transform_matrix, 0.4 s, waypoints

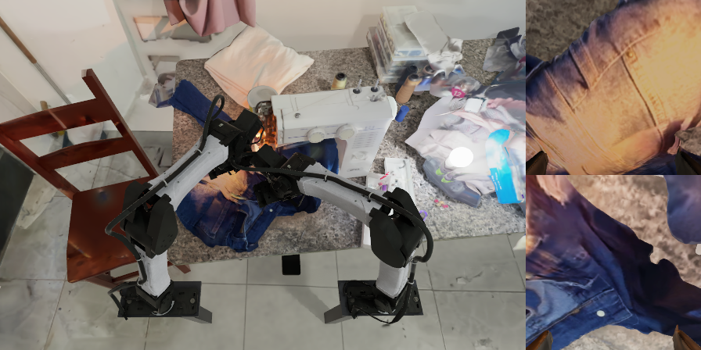R 285 -12 96, 23 13 -96, 36 -93 -4, 85. L 358 122 136, 27 13 -95, 39 -92 -1, 90. Camera -106 20 966, 46 0 -89, -1 -100 -1
right matrix: 0.902 0.363 0.233 0.285 0.340 -0.931 0.132 -0.012 0.264 -0.040 -0.964 0.096; gripper: 0.085
left matrix: 0.878 0.394 0.274 0.358 0.371 -0.919 0.131 0.122 0.304 -0.014 -0.953 0.136; gripper: 0.090

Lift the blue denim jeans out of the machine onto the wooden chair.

right matrix: 0.907 0.362 0.213 0.285 0.347 -0.932 0.108 -0.012 0.238 -0.024 -0.971 0.039
left matrix: 0.878 0.394 0.272 0.360 0.373 -0.919 0.128 0.122 0.301 -0.011 -0.954 0.091
